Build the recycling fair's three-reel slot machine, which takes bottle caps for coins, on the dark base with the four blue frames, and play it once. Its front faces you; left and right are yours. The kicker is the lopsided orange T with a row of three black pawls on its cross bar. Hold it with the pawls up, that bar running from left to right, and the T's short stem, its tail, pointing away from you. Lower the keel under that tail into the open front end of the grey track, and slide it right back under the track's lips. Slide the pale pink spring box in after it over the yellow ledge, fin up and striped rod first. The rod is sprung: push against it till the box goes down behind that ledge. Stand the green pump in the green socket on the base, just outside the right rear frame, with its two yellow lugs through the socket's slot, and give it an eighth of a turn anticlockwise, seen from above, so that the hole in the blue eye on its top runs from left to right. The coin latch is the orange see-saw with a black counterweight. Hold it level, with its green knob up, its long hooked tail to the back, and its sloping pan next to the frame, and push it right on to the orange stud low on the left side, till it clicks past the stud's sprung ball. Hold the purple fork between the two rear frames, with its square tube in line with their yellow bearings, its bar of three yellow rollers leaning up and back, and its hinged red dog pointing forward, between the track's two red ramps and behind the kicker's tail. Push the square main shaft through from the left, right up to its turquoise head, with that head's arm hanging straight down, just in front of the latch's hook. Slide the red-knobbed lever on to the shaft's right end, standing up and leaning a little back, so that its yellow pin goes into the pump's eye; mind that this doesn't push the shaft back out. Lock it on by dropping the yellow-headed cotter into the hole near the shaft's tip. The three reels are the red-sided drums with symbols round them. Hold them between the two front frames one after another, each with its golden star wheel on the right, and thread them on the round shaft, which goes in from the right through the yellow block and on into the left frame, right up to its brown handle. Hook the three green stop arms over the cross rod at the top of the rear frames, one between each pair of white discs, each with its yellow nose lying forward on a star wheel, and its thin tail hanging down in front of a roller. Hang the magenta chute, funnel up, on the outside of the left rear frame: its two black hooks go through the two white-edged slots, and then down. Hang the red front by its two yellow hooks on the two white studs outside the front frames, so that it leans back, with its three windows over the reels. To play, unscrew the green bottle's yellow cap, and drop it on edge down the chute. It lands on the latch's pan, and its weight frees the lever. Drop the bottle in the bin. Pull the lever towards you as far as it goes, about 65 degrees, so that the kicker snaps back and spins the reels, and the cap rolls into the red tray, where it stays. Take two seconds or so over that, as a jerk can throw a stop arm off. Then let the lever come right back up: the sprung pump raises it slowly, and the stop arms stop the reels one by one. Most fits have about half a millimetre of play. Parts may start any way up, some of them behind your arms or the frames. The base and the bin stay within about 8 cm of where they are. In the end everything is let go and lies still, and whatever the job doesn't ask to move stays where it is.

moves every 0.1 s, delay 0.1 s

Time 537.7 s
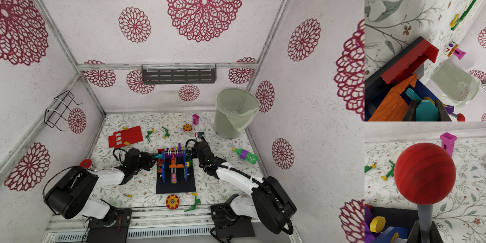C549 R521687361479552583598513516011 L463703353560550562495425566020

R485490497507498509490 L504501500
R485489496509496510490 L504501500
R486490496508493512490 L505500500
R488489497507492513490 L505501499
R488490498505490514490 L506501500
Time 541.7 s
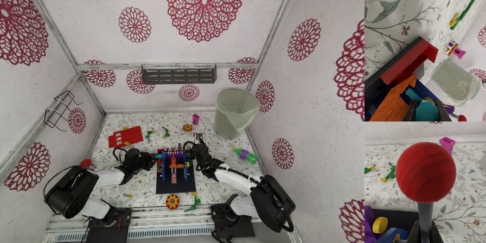C549 R520687361482549585598510515011 L463703353561550562496424565020

R481493503495494505490 L504500499
R482493502497495507490 L504500499
R484493503498495508490 L504500499
R485493502499496509490 L504500499
R485493502499496509490 L504500499
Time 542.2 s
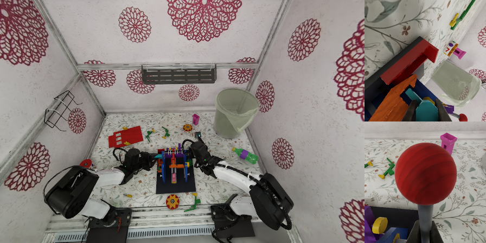C549 R519687361483553583599507516011 L463703353561550562495424565020

R485493502499496509490 L504500499
R485493502499496509490 L504500499
R485493502499496509490 L504500499
R485493502499496509490 L504500499
R487494500501498504490 L504500499
R489495499504499499490 L504500499
R491497499503500496490 L504500499
R493499499502500494490 L504500499
R494499500501499496490 L504500499
R495499500 L504500499
R496499500 L505500499
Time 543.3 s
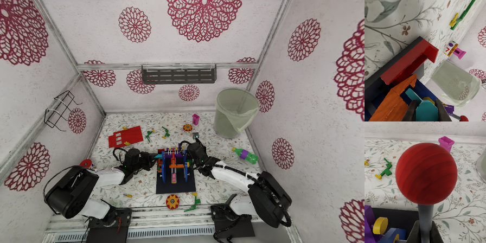C549 R518687361488551585599501514011 L463703353561550562495424565020

R495499500 L505500499
R495500500 L505500499
R495500500 L505500500
R496499500 L505500499
R496499500 L505500499
R496499500 L504500499
R496499500 L504500499
R496499501500498500514 L505500499
R496500500500498500509 L505500499
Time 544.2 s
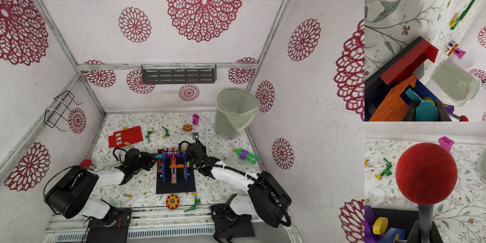C549 R518687361488552585599500514012 L463703353561550562495424565020

R496499500500498500507 L505500500
L505500499
L505500499
L504500500
L504500500
L504500499
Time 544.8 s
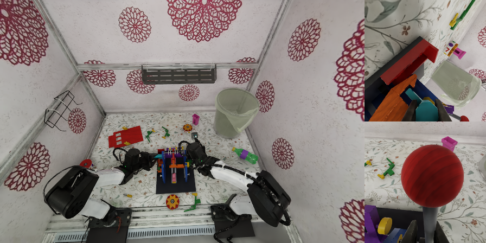C549 R517686361486552585599501515020 L463703353561550562495424565020

L504500499
L504500499
L505500499
L505500499
L505500500
L505500500
L503501501497501499514
L502501502494501499513
L502501502494501499511
L500500503495499500500
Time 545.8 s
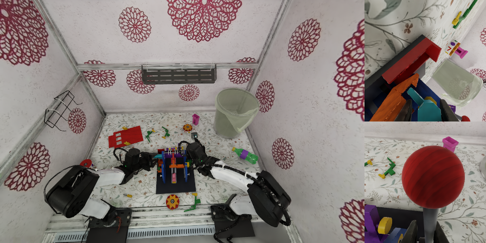C549 R516686361486552584599501516020 L464703353562550560496426567032

R502501500 L500499502497499500500
R502501500 L500499502
R502501500 L500499503
R502501500 L499499503
R502501500 L500498503
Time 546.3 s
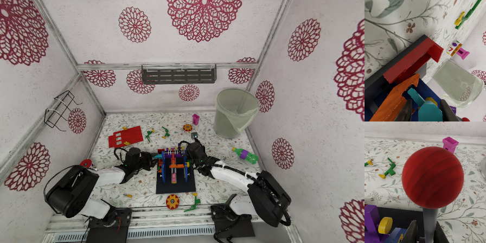C549 R516686361485552584599501516020 L464703353562552559496427568032

R502501500 L500498502
R502501500 L500498501
L500497502
L500497501
L501497501
L501497501
L500497501
L500497501
L501497501
L501497501
L500497501
L500497501
L501497501
L501498501
L500498501
L500498501
L500498501
L501498501
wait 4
R501499498
R502496495
R506491489500501499500
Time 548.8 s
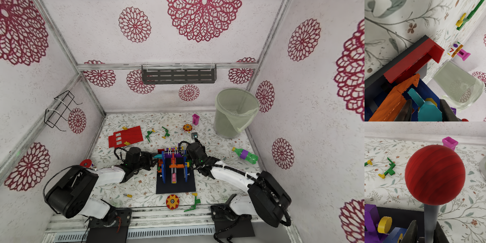C549 R517686360486551585599501516020 L464703353561553558496428570032

R508487483
R510483475
R512482469
R514491478496494497500
R513500489495486496500
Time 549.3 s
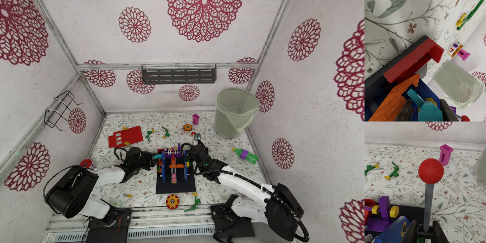C549 R519677353484548586598502518020 L464703353561553558496428570032

R510510497494479494500
R502514498494472493500
R493513496495467494500
R489512496496465496500
R487512495497463497500
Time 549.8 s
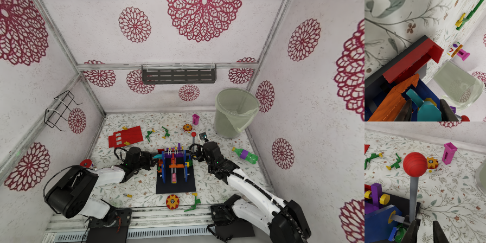C549 R527678354471553580593497536020 L464703353561553559495428570032

R487512495497463498500
R486513495498463499500
R485512494498464499500
R485508494499466500500
R485504494500468501500
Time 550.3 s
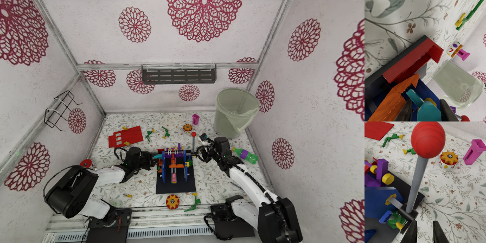C549 R529685355450559563576495565020 L464703353561553559495428570032

R487499496500471502500
R488498496500473503500
R490499495500476503500
R491501494499478503500
R491501494498480503500
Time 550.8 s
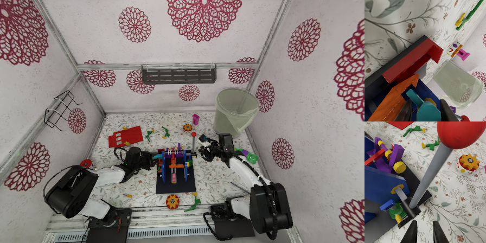C549 R529689355436561547556494583020 L464703353561553559495428569032

R492501495498481503500
R493501495498482504500
R494501494497483504500
R494501493496484504500
R493501493496485505500
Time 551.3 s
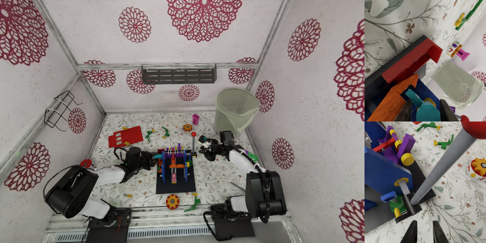C549 R529692356430563535539493592020 L464703353561553559495428569032

R493502493496486505500
R494503492495487505500
R495502493495487505500
R495501493495488506500
R495501493495488506500
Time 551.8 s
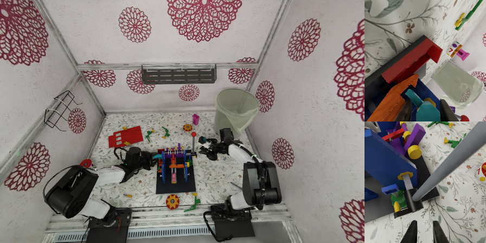C549 R530694356428565526528493596020 L464703353561553559495428569032

R494501492495488506500
R494501492495489506500
R494501492494489506500
R495502492494490507500
R495502492494490507500
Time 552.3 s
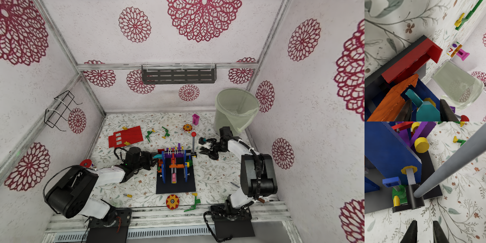C549 R530697357427566517517492598020 L464703353561553559495428569032

R495502491493491507500
R495501492493490507500
R495502492493490507500
R495504491493489507500
R494502489492492507500
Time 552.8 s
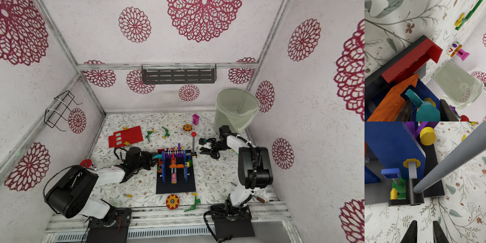C549 R531700358426567509506492600020 L464703353561553559495428569032

R494501490492492507500
R495501490492493507500
R495502491492492507500
R496504490491492507500
R496502490491494507500
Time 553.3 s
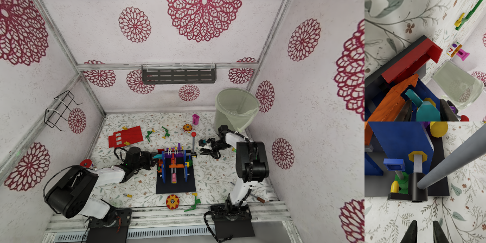C549 R531703358427568501494493600020 L464703353561553559495428569032

R495499490491496507500
R495496489491498507500
R494495490491499507500
R494495490491500507500
R495495491491501507500
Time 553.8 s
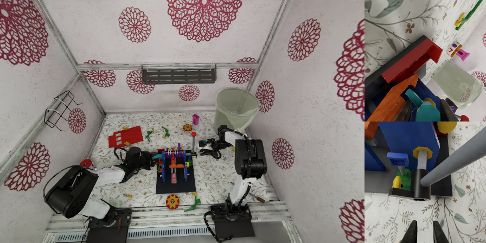C549 R531704358426568497490493599020 L464703353561553559495428569032

R495495491492501506500
R496495493493501505500
R497496495495501504500
R498498496497500502500
R499500497
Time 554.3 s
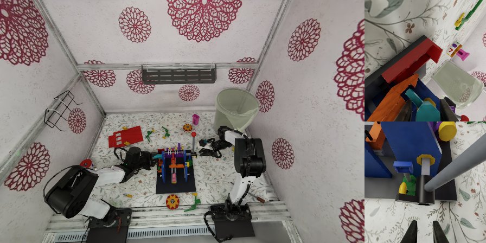C549 R530703356423563493491500600020 L464703353561553559495428569032

hold
hold
hold
L500500500500500500468
L500501500500500500468
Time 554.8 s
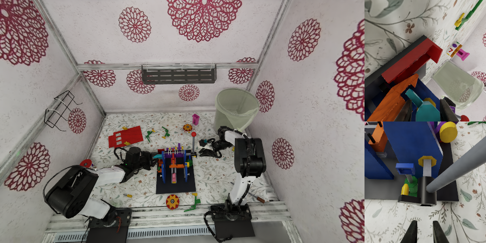C549 R530703355423563493491501600020 L464703353562552559496428569020

L500501500499500500481
L499502500499500500481
L500502500499500500481
L504502500
L506501500
L506501501
L506501501
L506501501501499500490
L505501501
L504501501503499499490
L503501501504499499490
L502501501505499500490
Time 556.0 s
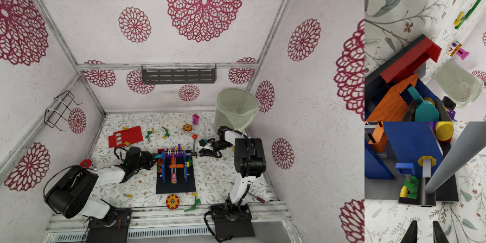C549 R530703355423563493491500600020 L464703353562552559496427568020

L501501501505499500490
L501501501505499500490
L501501501504499500490
L501501501503499500490
L501501501503500500490
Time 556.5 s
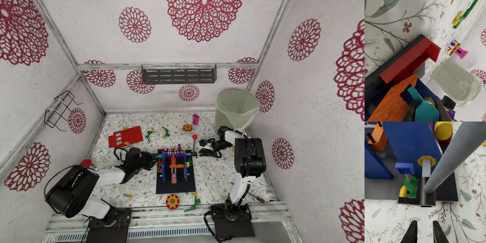C549 R530703356423563493491500600020 L464703353562551560495426567020

L500501501503499500490
L500501501503499500490
L500501501503500500490
L500501501503500500490
L501501501503499500490
L501501501503499500490
L500501501503499500490
L500501501503499500490
L500501501503499500490
L501501501503499500490
R498500500
R495500500
R492500501
R490499501
R489498502
R490497502
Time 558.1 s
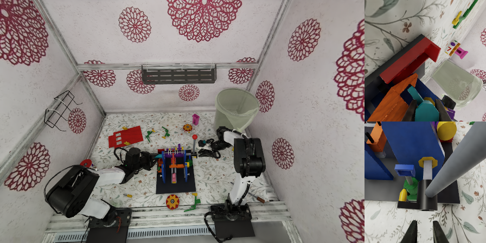C549 R528704355423563492490500599020 L464703353562551560495426567020

R491496502 L500501501
R491495502501501501500
R491494502
R491493502
R490492501501501502500
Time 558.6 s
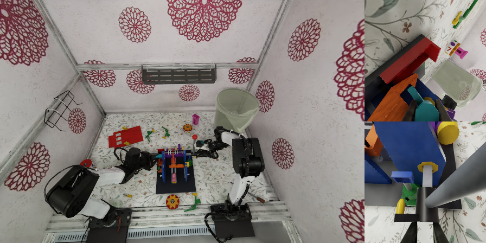C549 R526705355423564492490501599020 L464703353562551560495426567020

R487492501
R484492501502500503500 L501501501
R484492501502499503500
R500500500500500500500 L500501501
hold
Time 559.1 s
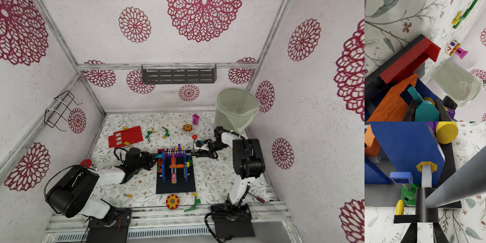C549 R526705355424565493492501600020 L464703353562551560495426567020

hold
hold
R502498500
R504497501
R506496501500501501500
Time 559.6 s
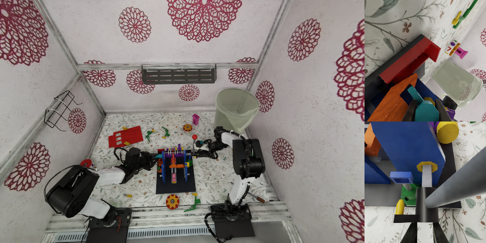C549 R526705355424565493491500600020 L464703353562550560495426567020

R507495503500501502500
R509493504
R507493504
R503493504
R500494503
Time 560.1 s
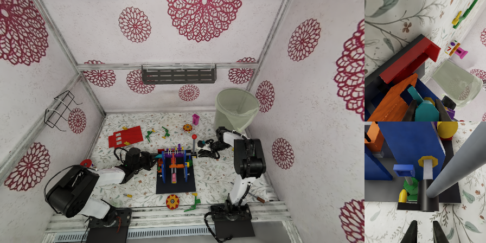C549 R529704355424565493492500600020 L464703353562550560495426567020

R500495503
R500495503
R500495503
R499495503 L501501501
R499496502
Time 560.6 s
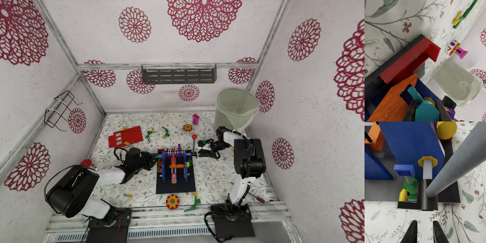C549 R529704355424565493491500600020 L464703353562550560495426567020

R499497501
hold
hold
hold
L500501501
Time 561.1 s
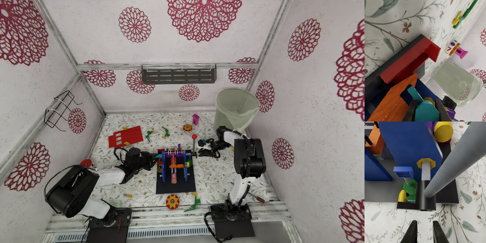C549 R529703355423564493492500600020 L464703353562550560495426567020

L497501502500499500514
L494502502498499500513
L495501502498499500511
L495505499497500502500
L495506499498499502500
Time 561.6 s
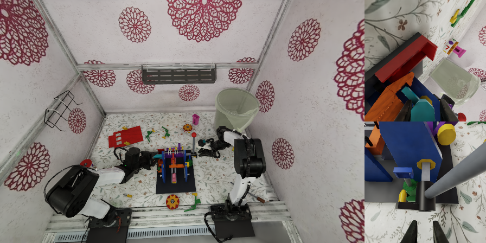C549 R529703355423563493492500600020 L465702354563549561494425566032

L495506499498499502500
L495506499498499502500
L495506499498499503500
L495506499498499503500
L496506498498499502500
L496506498498499502500
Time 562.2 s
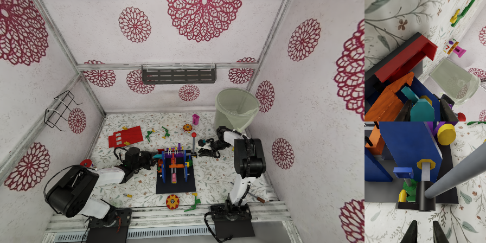C549 R529703355423563493492500600020 L465702354563549560494426567032

L496506498498499502500
L497506498498499502500
L498505498
L498504498
L499503498
